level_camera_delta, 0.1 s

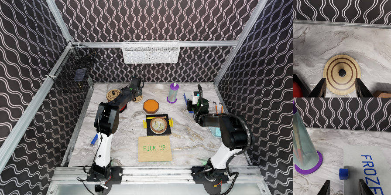R 319 781 590, -9 38 92, 99 1 10, 39. L -96 766 681, -4 70 71, 100 -2 7, 42. Camera 879, -1 78 62, 100 1 0

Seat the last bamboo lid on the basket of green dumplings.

R500500500500500500501 L501521501498498502500
